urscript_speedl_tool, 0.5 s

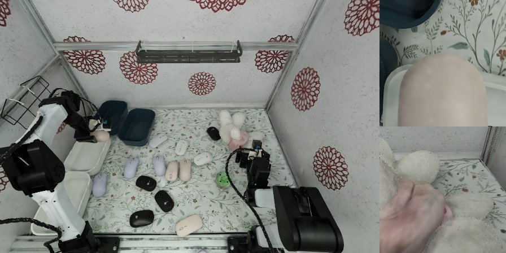R 281 673 422, 18 24 95, 98 -7 -17, 91. L -446 644 483, 9 98 20, 13 18 -97, 58. Camera 796, 0 77 64, 100 0 0

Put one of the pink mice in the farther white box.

speedl(in_tool([0.000, 0.000, 0.000, 0.00, 0.00, 0.00]), a=5) # right
rq_move(0) # right
speedl(in_tool([-0.133, -0.052, 0.051, -0.04, 0.04, 0.06]), a=5) # left
rq_move(131) # left
